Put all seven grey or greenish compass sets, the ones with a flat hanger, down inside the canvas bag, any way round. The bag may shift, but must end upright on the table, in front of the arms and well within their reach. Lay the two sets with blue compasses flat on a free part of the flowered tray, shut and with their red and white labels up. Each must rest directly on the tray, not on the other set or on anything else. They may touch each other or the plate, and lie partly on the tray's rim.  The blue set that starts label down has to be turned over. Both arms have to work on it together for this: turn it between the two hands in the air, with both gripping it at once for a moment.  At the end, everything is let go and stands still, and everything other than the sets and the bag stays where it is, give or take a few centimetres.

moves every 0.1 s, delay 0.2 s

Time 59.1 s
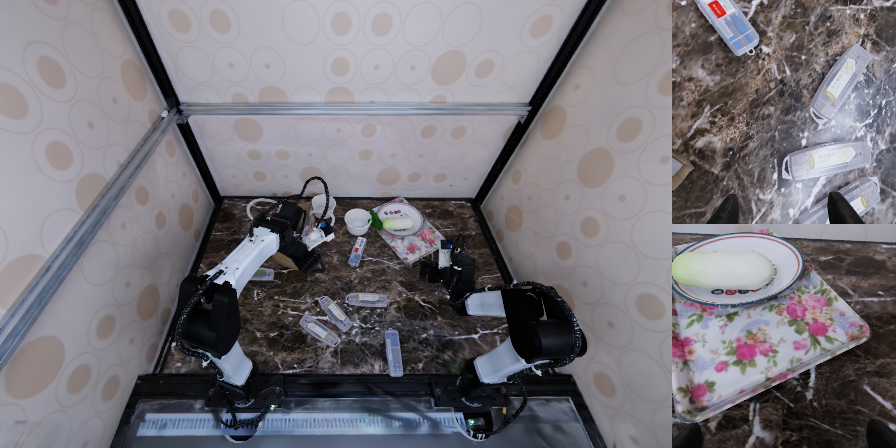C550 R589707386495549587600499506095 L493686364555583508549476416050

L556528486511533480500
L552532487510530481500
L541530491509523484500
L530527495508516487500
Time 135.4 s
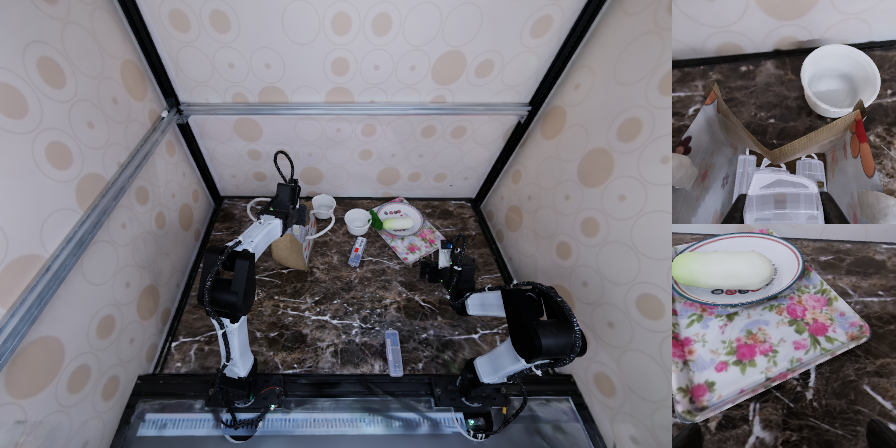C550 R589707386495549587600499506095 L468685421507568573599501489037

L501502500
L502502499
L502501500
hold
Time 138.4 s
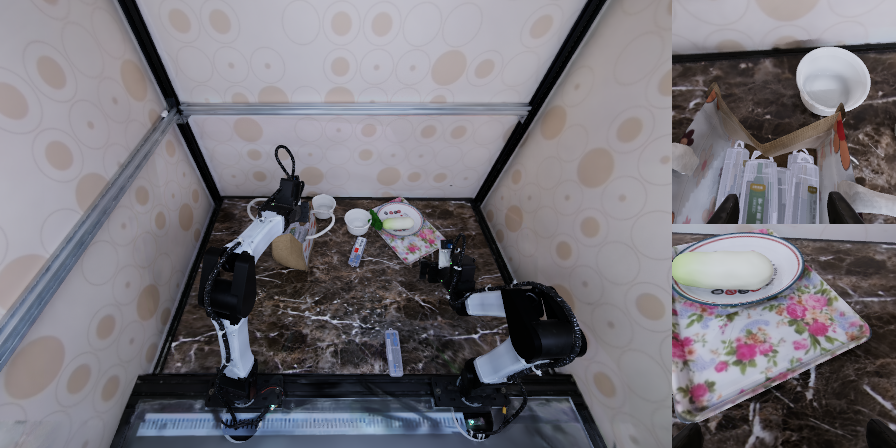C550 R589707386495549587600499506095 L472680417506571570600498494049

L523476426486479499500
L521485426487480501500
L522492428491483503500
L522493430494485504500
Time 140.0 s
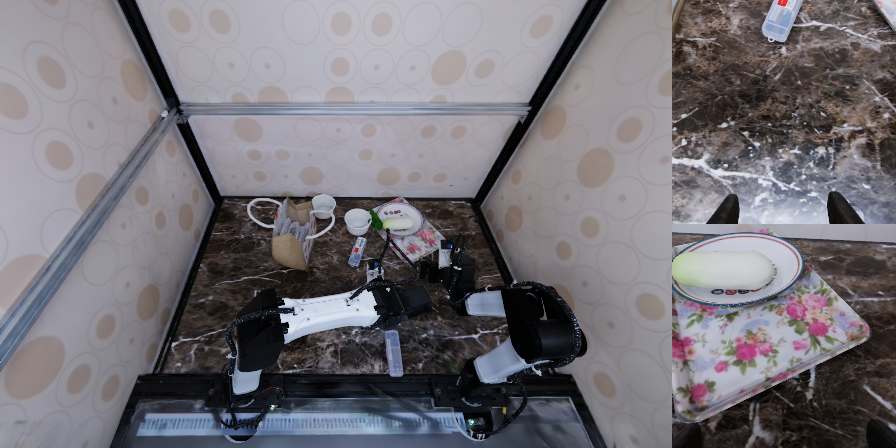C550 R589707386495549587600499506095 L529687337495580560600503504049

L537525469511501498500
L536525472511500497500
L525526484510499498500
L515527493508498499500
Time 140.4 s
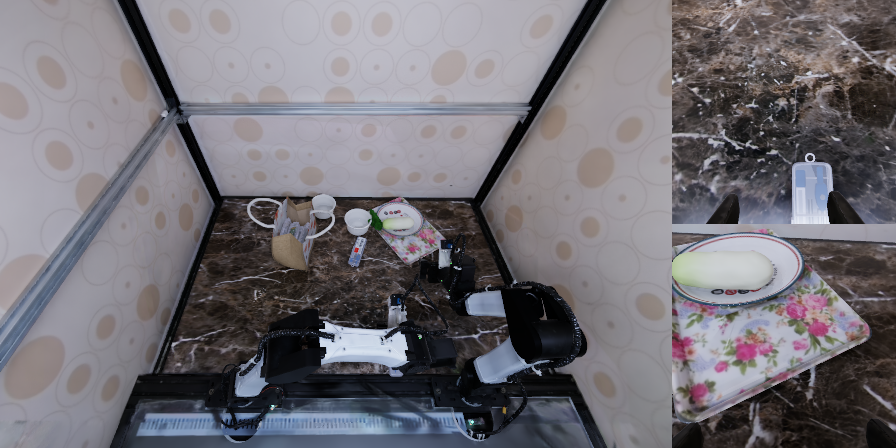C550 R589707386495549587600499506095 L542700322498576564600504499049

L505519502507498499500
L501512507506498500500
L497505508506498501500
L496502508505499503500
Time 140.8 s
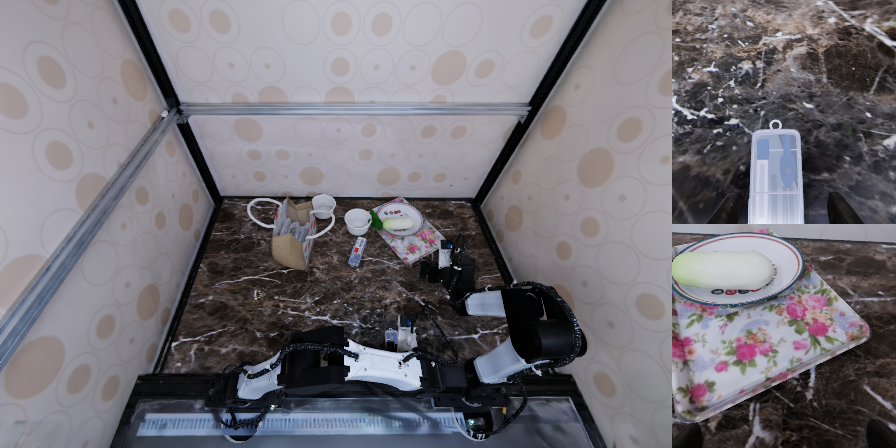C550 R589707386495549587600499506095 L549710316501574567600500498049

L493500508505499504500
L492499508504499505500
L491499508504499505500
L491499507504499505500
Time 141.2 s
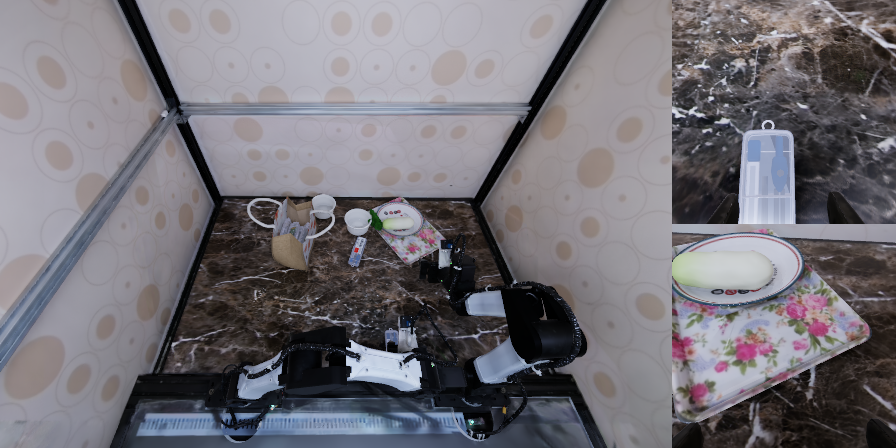C550 R589707386495549587600499506095 L550711316502574568600498499049

L491499507504500505500
L492499507504500505500
L491499507504500505500
L492498507504500505500
L492498507504500505500
L492497507504500505500
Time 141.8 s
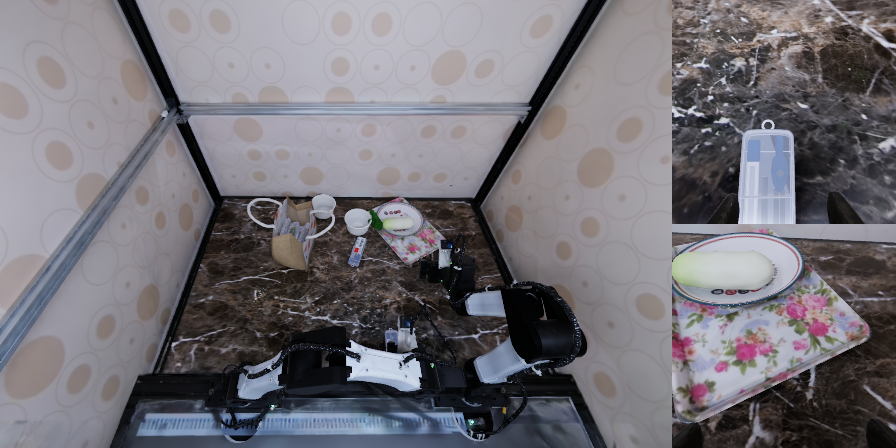C550 R589707386495549587600499506095 L550711316503574568600497499049

L492497507504500506500
L492497507504500506500
L491497507504500506500
L491497507504500506500
L491497507504500506500
L492497507504500506500
L491497507504500506500
L492498506504500505500
L493498506504500505500
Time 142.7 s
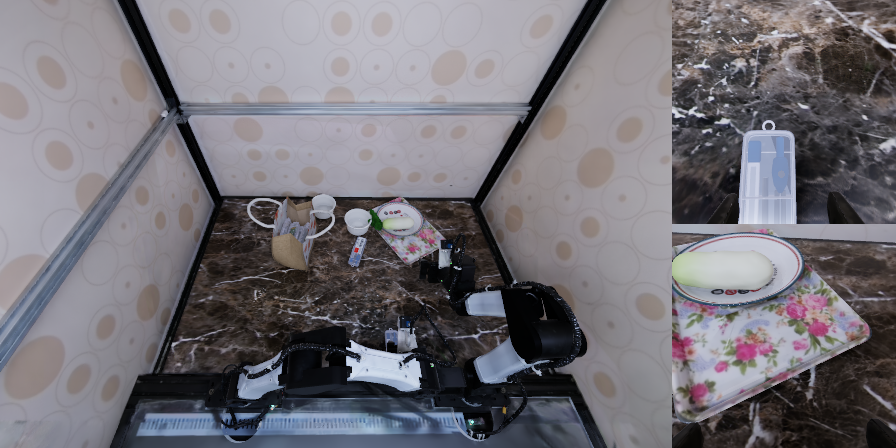C550 R589707386495549587600499506095 L550711316502573568600498499049

L493498506503500504500
L493498505503500504500
L493499505503500505500
L493499505503500504500
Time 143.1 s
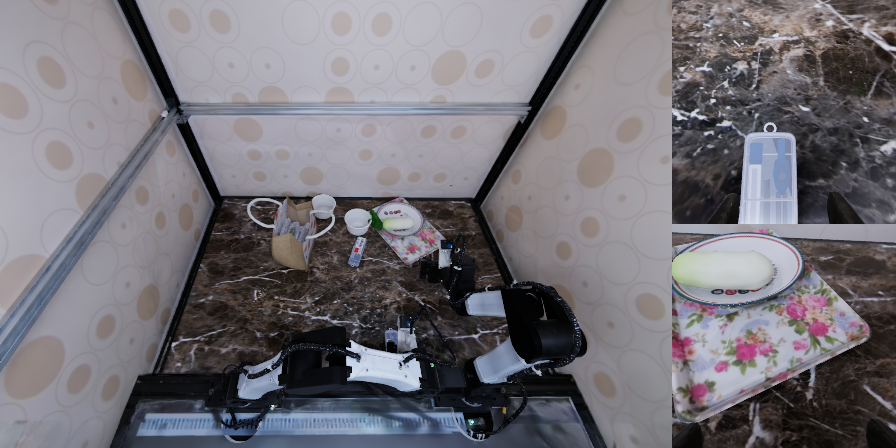C550 R589707386495549587600499506095 L549711317502573568600498499049

L493504505503499504525
L492510504503499504525
L492515504503499504514
L492518503503499504500
L493516504503499503500
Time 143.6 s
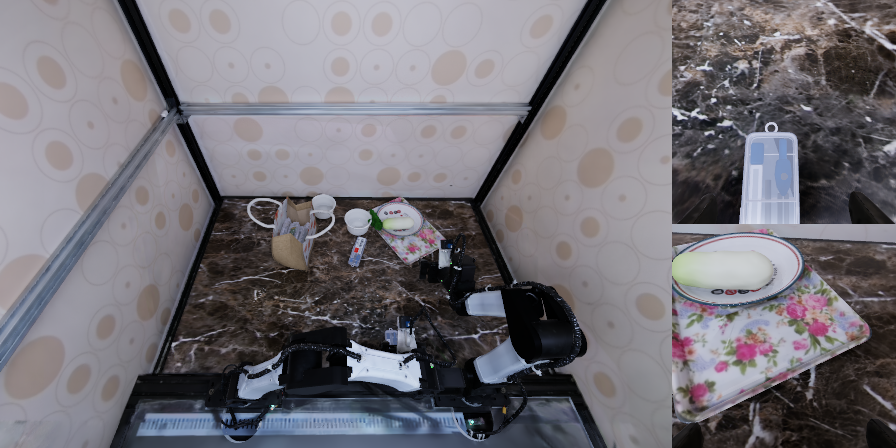C550 R589707386495549587600499506095 L549712317501573569600499499074

L494512504503499503500
L495509504503499502500
L496508504503499502500
L495509504503499502500
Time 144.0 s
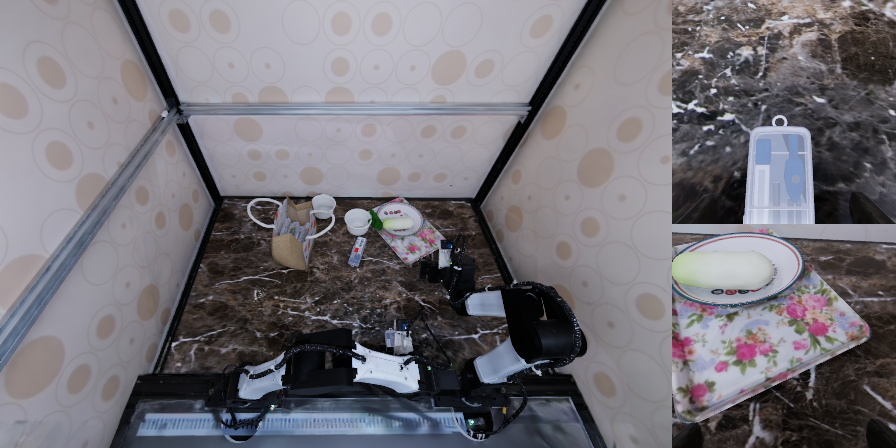C550 R589707386495549587600499506095 L548717317500573569600500500074

L494510504503499503500
L494507504503499503500
L494504504503500503500
L495502504503500503500
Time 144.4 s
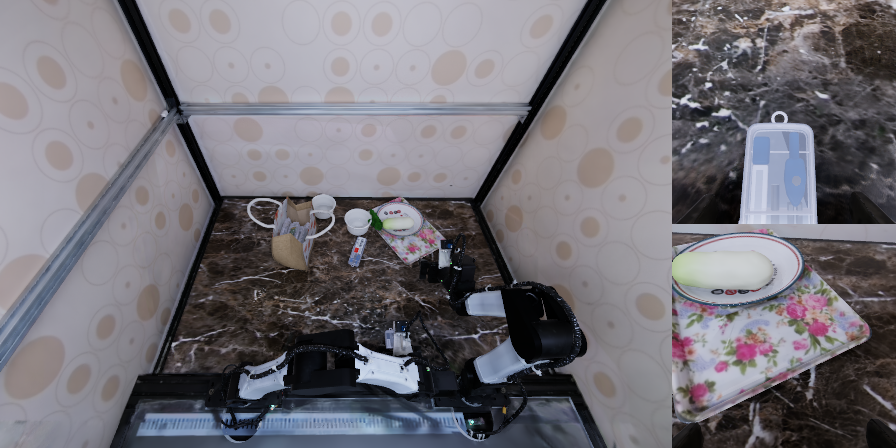C550 R589707386495549587600499506095 L548720317500573569600500501074

L495500504503500503500
L495499504503500503500
L495499504503500503500
L495499504503500503500
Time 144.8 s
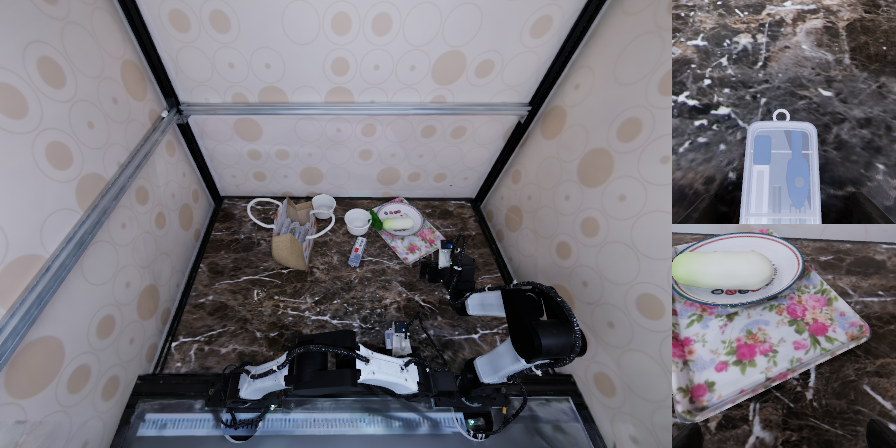C550 R589707386495549587600499506095 L547720317500573569600500501074

L495499504503500503500
L495499504503500503500
L495500504502500503500
L495501503501500503500
L496501502
L496501501
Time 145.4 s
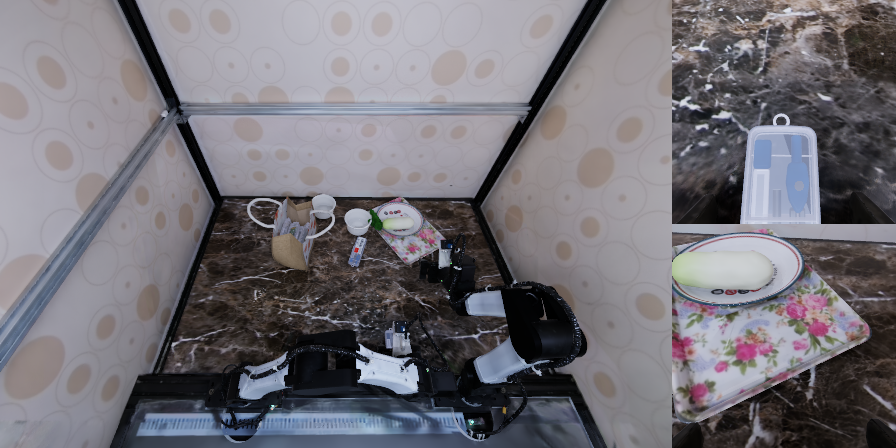C550 R589707386495549587600499506095 L547720317500571570600500501074

L496501501
L497501501
L497501501
L497501501
L497501500
L497501500
L497501500
L498500501
L498500501
hold
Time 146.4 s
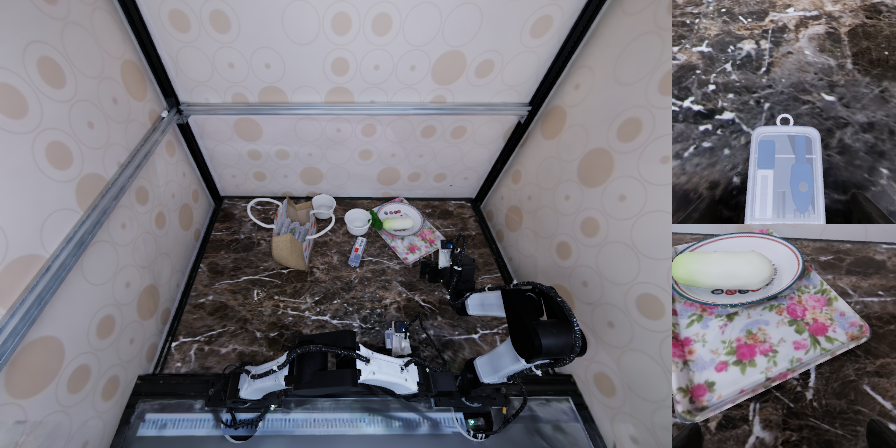C550 R589707386495549587600499506095 L547720317499571570600501501074

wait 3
R496498498500500503479 L499500500500500501460
R491496496500499507479 L499500500500500501460
R481492490499498515489 L499500500500500501469
R472487485499497522500 L500501500500500500485
R460484479497495530500 L500501500500500500485
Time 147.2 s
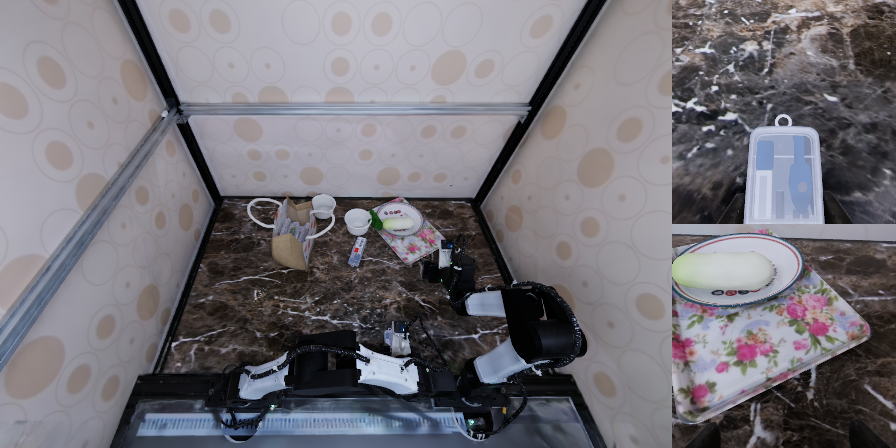C550 R589707385494549587600502506075 L546720318498571570600502501040

R454484475495494535500 L500501500500500500485
R452486473491493537500 L500494500
R451488472488493538500 L500487501
R451488472485492538500 L496475506499497494490
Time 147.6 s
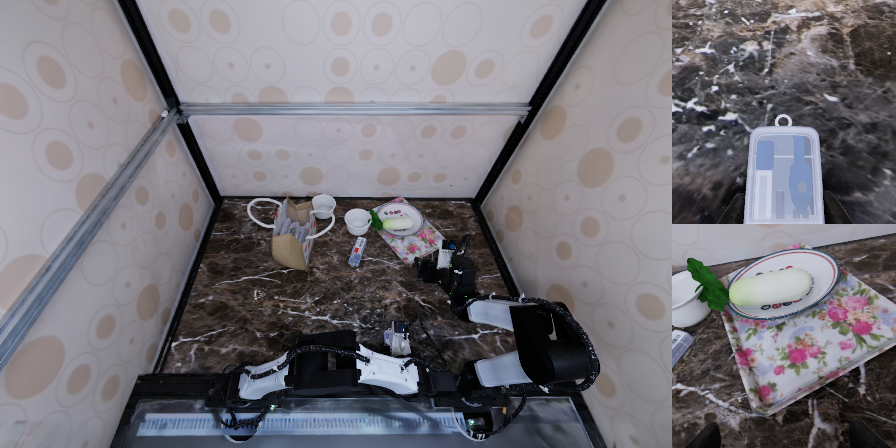C550 R576699380475544587594532511074 L546720318498571570600502501040

R451489471483492537500 L494463511499495488490
R452489470480491536500 L490460520498491477490
R453488470479490535500 L490459528498488468490
R453486470477490533500 L492465531498486461490
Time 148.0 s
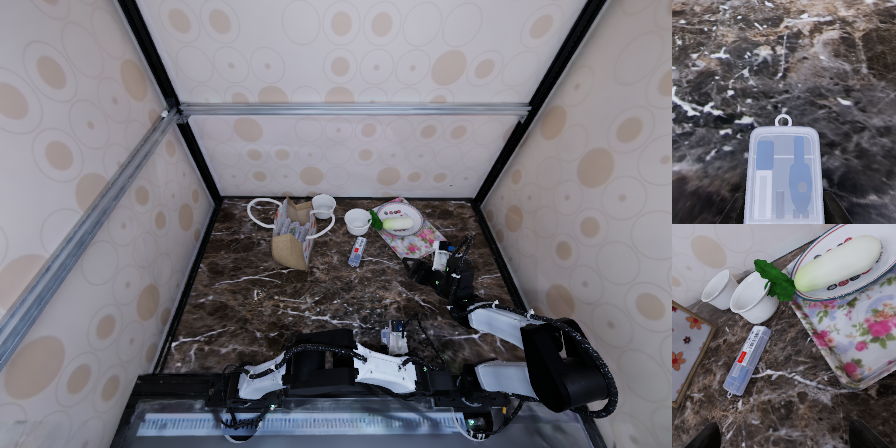C550 R564694374456540580579560513074 L543718319497571570600502502040

R453483471476489532500 L497471531497486459490
R453479473476489531500 L501474529498487457490
R455475476476489529500 L504473529499487455490
R461477480479490525500 L505471530500487454490
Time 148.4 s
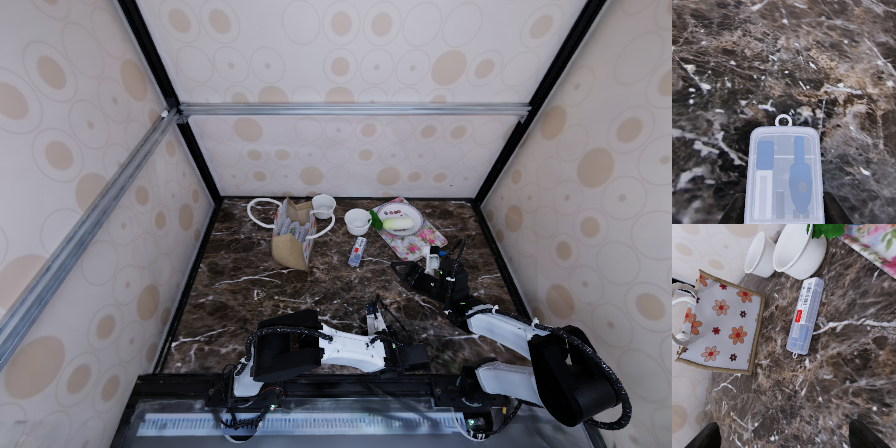C550 R550691366436539567555583504074 L533711329505571570596477516040

R467479483481491520500 L506468531501488453490
R475484487485493515500 L507466532503488452490
R480488490488494511500 L506464533505489452490
R487493493491495507500 L507462533506490451490
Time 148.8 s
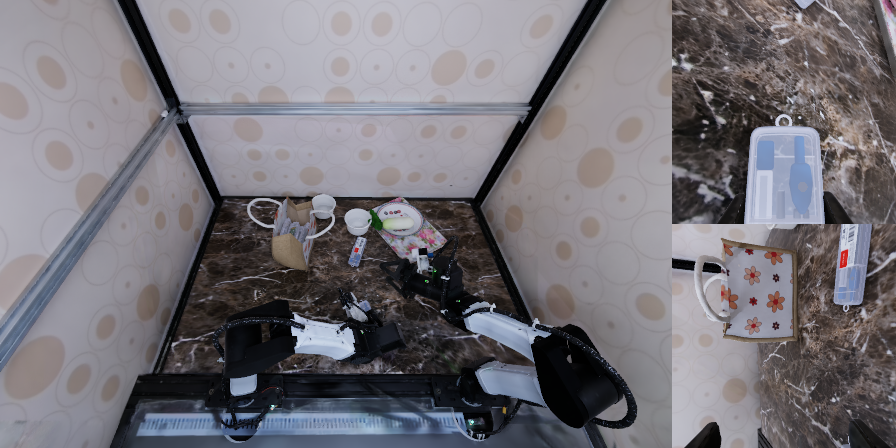C550 R539686360423534553535593492074 L526710338516567573580448530040

R491496496494497504500 L506459534508490451490
R494496498497498503500 L506456535510491451490
R495496499498498502500 L506453536512491450490
R495497499 L504450537514492450490
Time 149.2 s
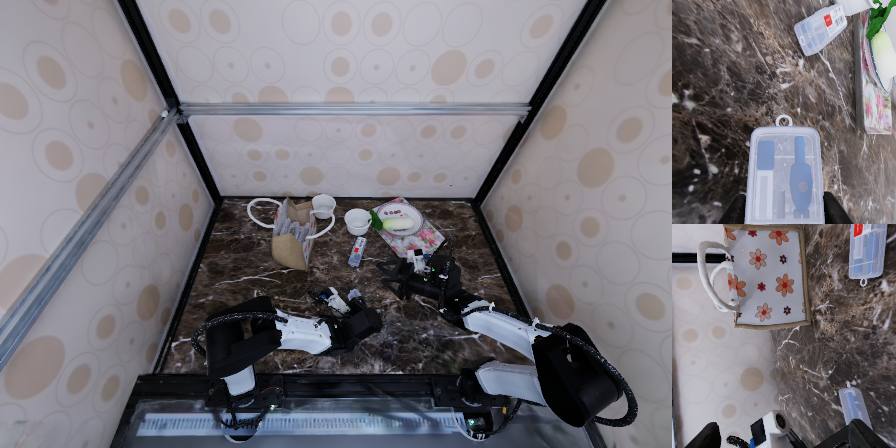C550 R536684358419532549529595485074 L519708347525557578555425537040

R495497499 L503448538516493450490
R496497500 L502449537518494452490
R496497500 L501452535519495454490
R496496500 L507450532519497458490
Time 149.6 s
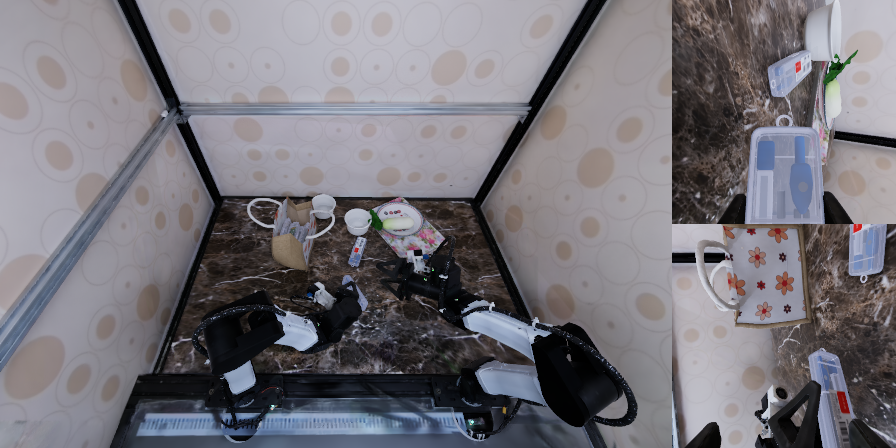C550 R536684358418532548528595484074 L514704357530539587521408534040

R496496500 L511447530519499461490
R496496500 L518448523516501468490
R496496500 L522450518514503474490
R496496500 L521454511512504480490
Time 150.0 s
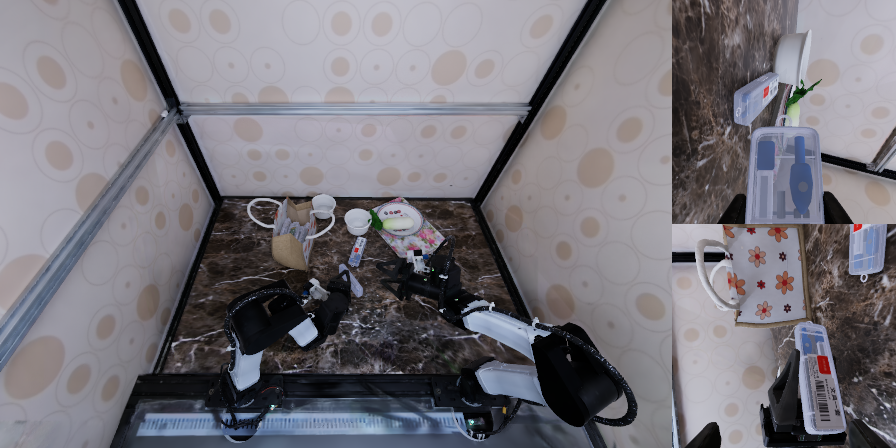C550 R536684358418532548528595484074 L512703367530522593494403525040

R496497500 L515463506509504484490
R497499500 L511470503507504487490
L510473503507504489490
L510473503507504489490
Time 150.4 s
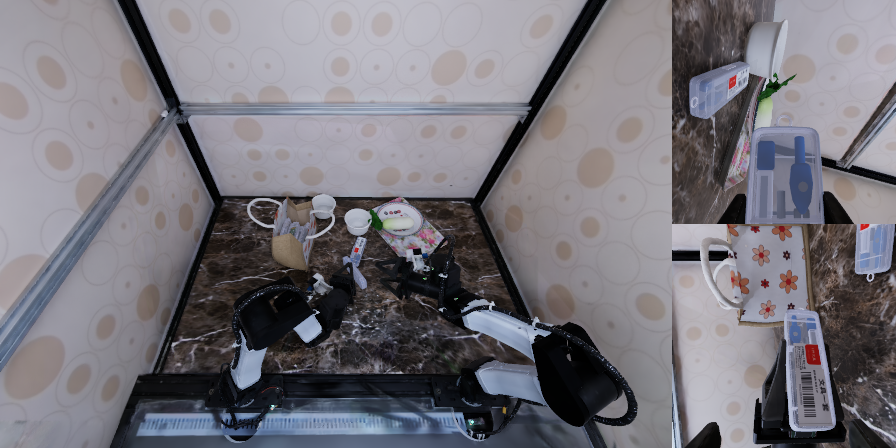C550 R535683358418531547527595485074 L515697370531514594484403519040

L510474502507504490490
L510474502507504490490
L510474502506504490490
L510474502506504490490
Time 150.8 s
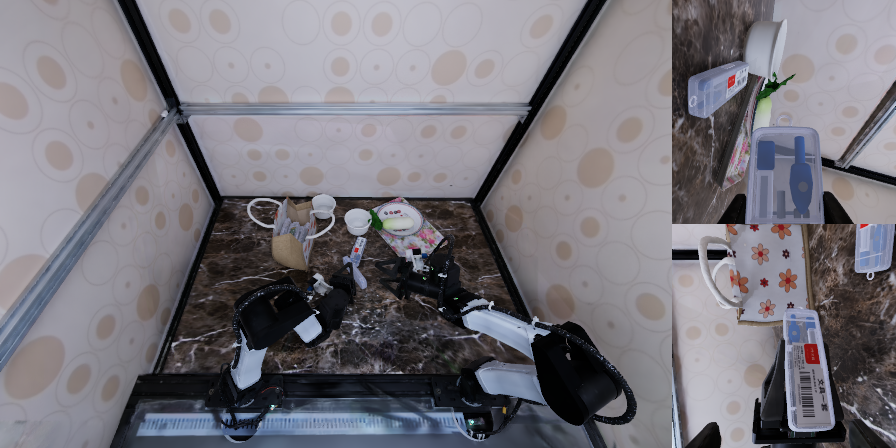C550 R535683358418532547527595484074 L515697370531513594483403519040

L510474502506504490490
L510474502506504490490
L510474502506504490490
L510474502506504490490
L508475502506503491490
L506479502505503492490
L503484501504502494490
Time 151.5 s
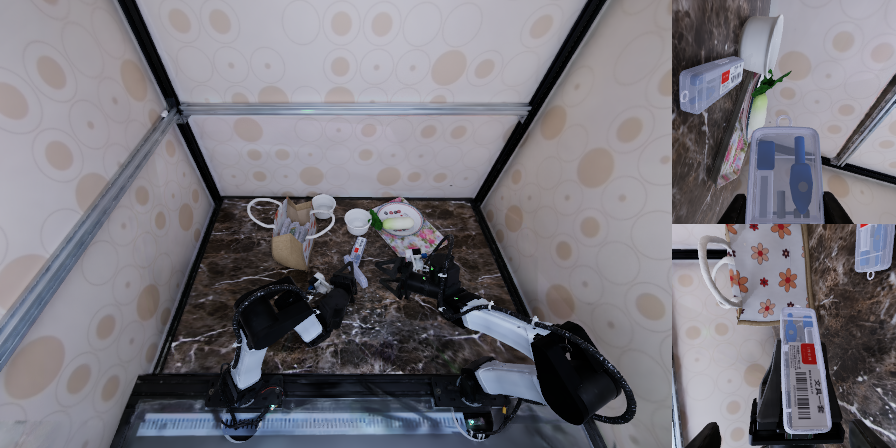C550 R535683358417532547528595484074 L516695370533511594480404518040

L502488501503501496490
L501489501503500497490
L500490501502500497490
L500490501502500497490
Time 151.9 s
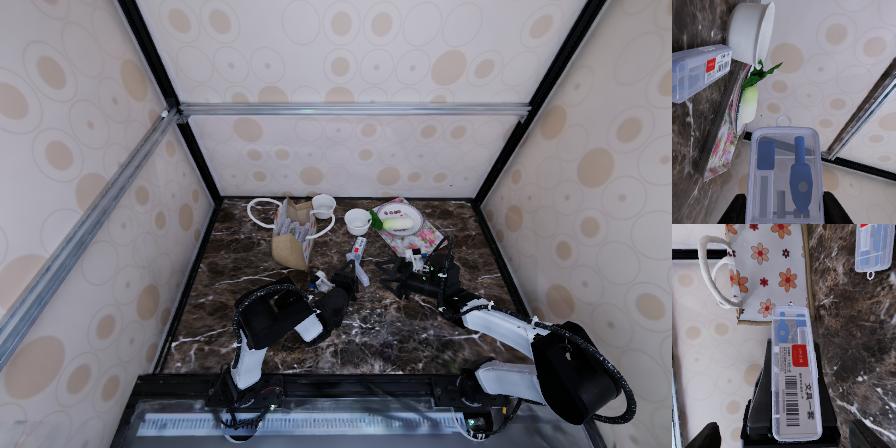C550 R535683358417532547528595484074 L517693370535508593478404516040

L500491501502500497490
L500491501502500497490
L500491501502500497490
L500491501502500497490
L500491501502500497490
L500492501502500498490
L500493501
L500494501
L500495501
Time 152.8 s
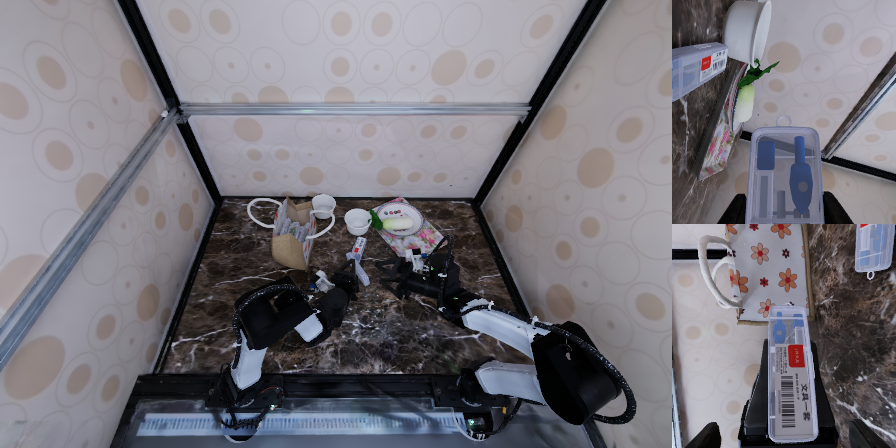C550 R535683358417532547528595484074 L517692370535506594476404515040

L500495501
L500495500
R495502499 L501495500
R490503498 L501495500
R483506498502500500500 L500495500
R482504501503501501500 L500496500
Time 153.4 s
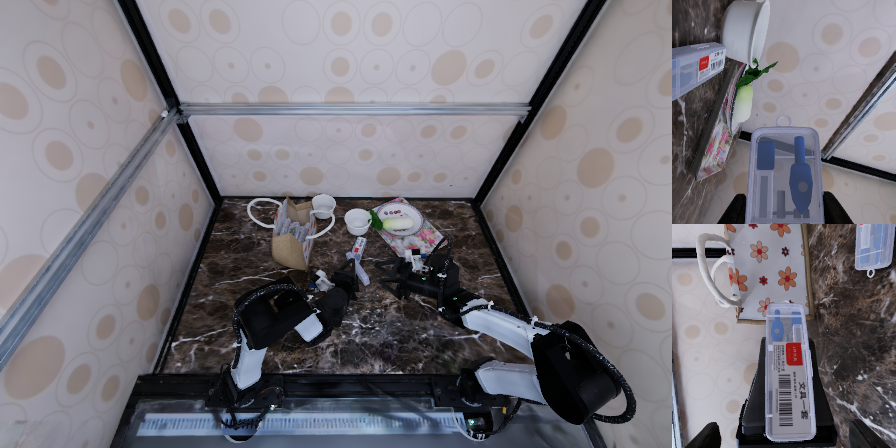C550 R534684357417532545528595484074 L517692370535506594476404515040

R487502504504503501500 L500496500
R491500506505504502500 L500496500
R492498506505505502500 L500496500
R492499505504504502500 L500496500
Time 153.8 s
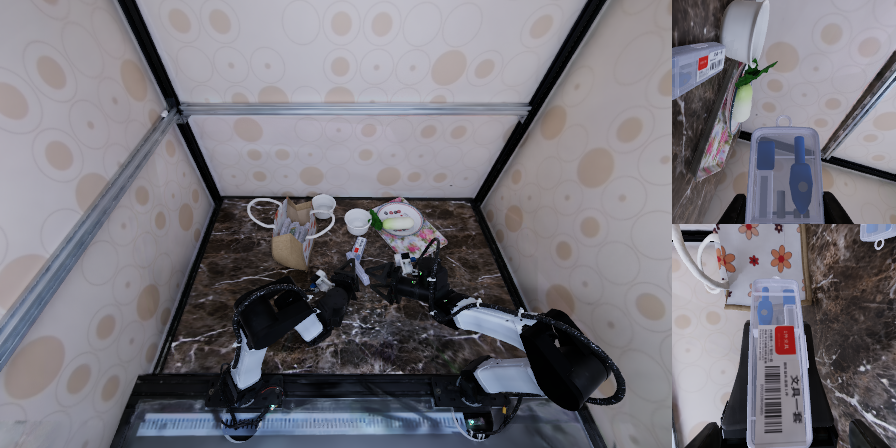C550 R527687355415533542529594484074 L517692370535506594476404515040

R494501504503504502500 L500496500
R496500505503504502500 L500496500
R497500505503504502500 L500498500
R496501503503504501500
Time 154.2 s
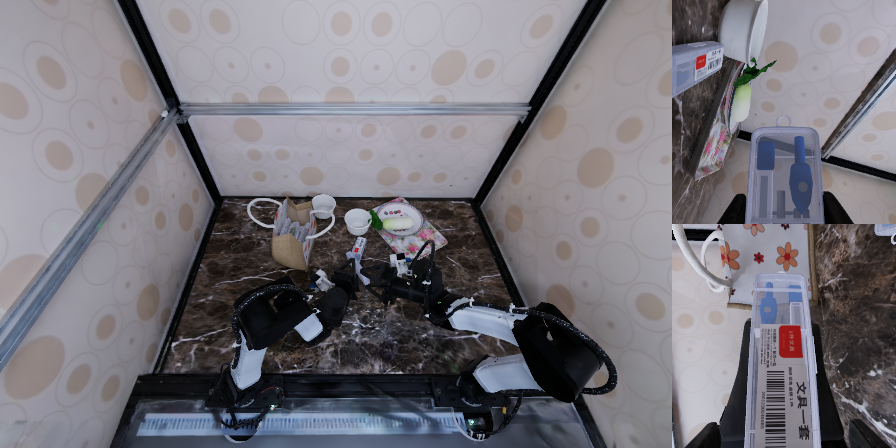C550 R524687355415531543528595485074 L517691370535505594475404515040

R496501503503504501500
R499501503503504501500
R502500504502504501500
R504500505502504501500
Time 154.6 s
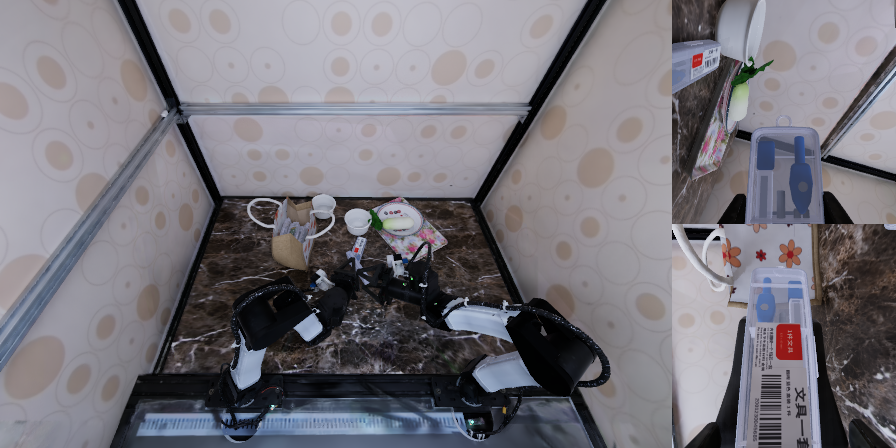C550 R521688355415530543527595486074 L517691370535505594475404514040

R504501504502503500500
R504502503502503500500
R504502503501503500500
R504502503501503500500
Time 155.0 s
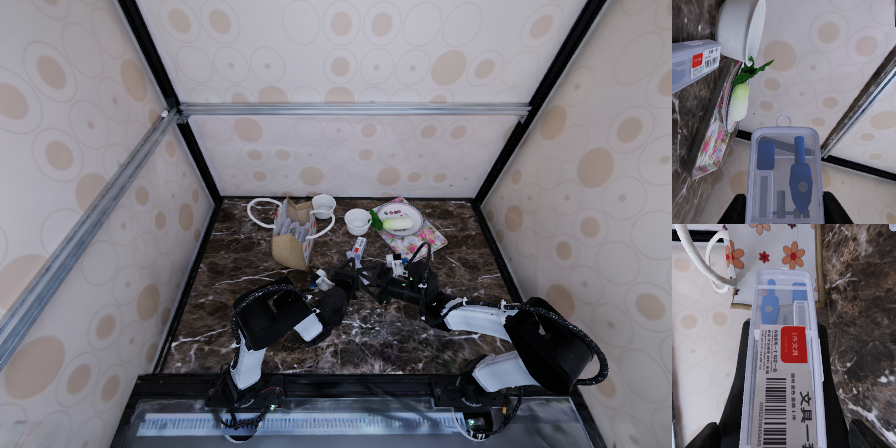C550 R521687355415529544526596487074 L517691370535505594475404514040

R504502503
R504502503
R504502502
R504502503
R504502503
R504502503
R504502503
R504502503
R504502502
R504503501
R503504500
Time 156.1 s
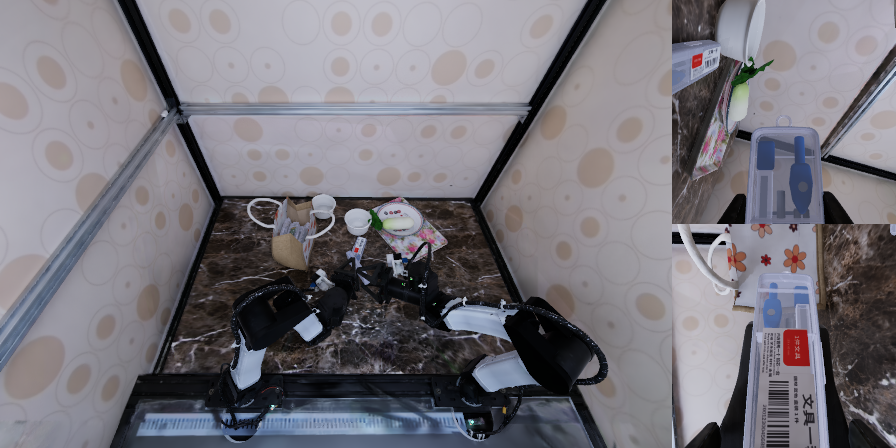C550 R521687356416528546525596487074 L517691370535505594475404514040

R503504499
R503504499
R503505499
R502505499
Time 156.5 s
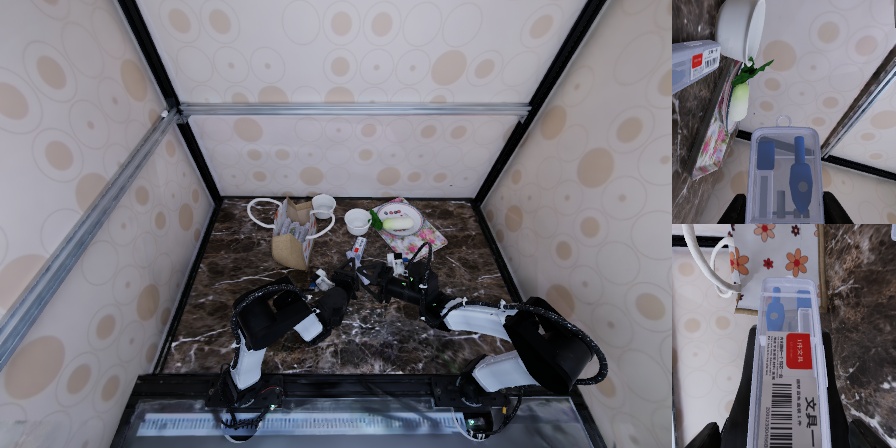C550 R521687356416528546525596488074 L517691370535505594475404514040

R503504499
R503504499
R502504499
R502504499
R503504499500500499460
R502504498500500499460
R502504498500500499468
R502503498500500499486
R502503499500500499487
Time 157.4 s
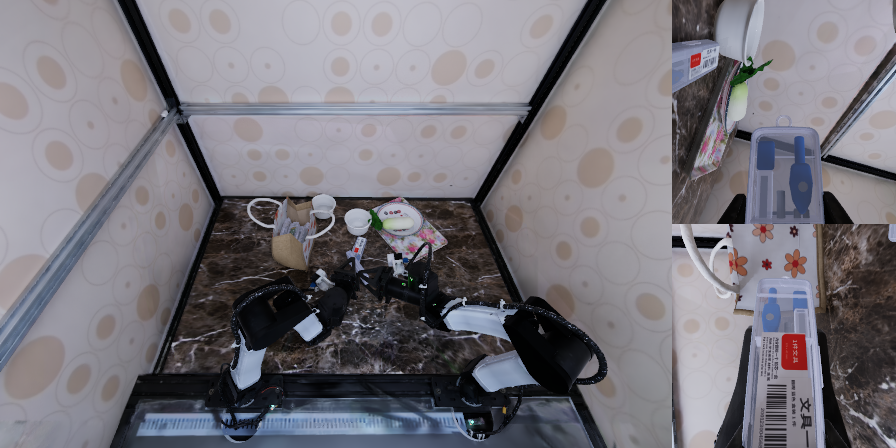C550 R521687356416528547525596488038 L517691371535505594475404514040

R502503498500500499487
R502503498
R502503498
R502503498
R502503498
R502503498
R502503499
R502503499
R502503499
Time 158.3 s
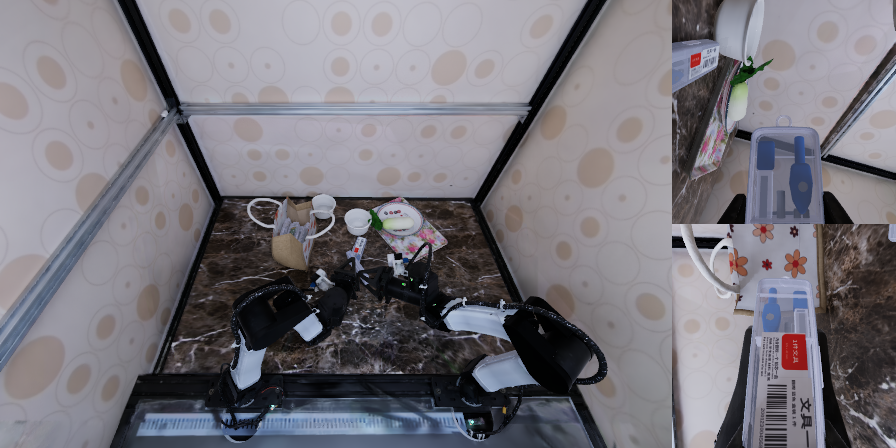C550 R521687356416528547525596488038 L517691370535505594475404514040

R502503499
R502503499
R501503499
R501503499
R501503499
R502503499
R501503499
R501503499
R501503499
R501502499
R501503499
R501502499
R501502499
R501502499
R501502499
R501502499
R501502499
R501502499 L500500500500500500527
R501502499 L500500500500500500527
L500500500500500500520
R499493502
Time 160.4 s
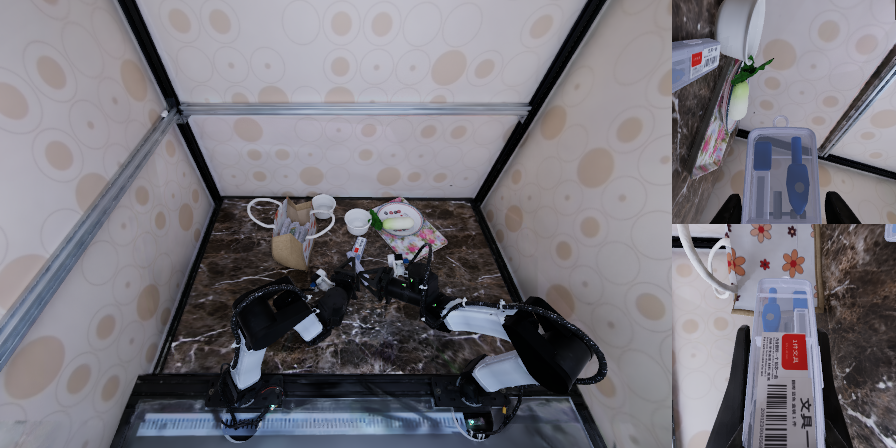C550 R522690355417531546528595486038 L518691370535505593475404514065

R498492503501500503490
R498492503501500503490
R498492503501500503490
R498491502501500503490
R498491502501500503490 L496500496
R498492502501500503490 L491501492
R504491505502500502490 L478501486
R510490509 L468498481501498499500
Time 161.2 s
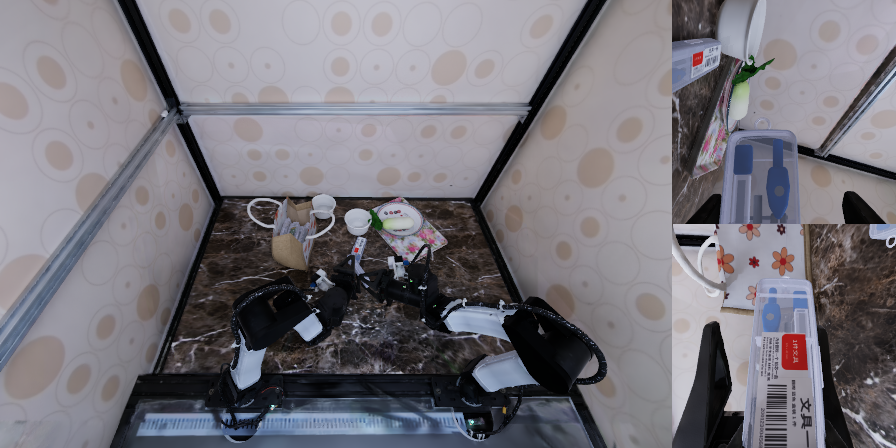C550 R522690355417531546528595486038 L517691370535505593475404515066

R525492517506505496490 L456487488502494498500
R536493523510507492490 L448478497503491496500
R544496526514510484490 L449475506504489496500
R548502529516511478490 L455479507503489497500
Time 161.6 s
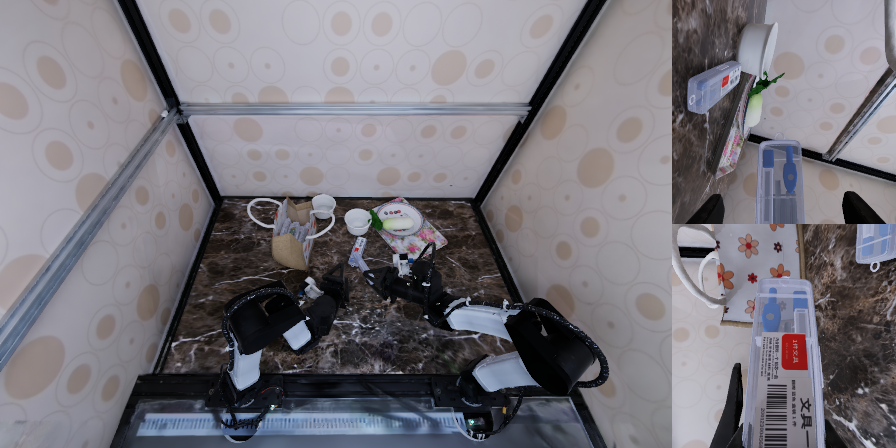C550 R528690359420532550530594487038 L507694365533509594478404516066

R550507530516512473490 L470488505501492499500
R552508533515512470490 L479494502500495500500
R553505536514512468490 L488499500499497501500
R554500538514511466490 L493502499
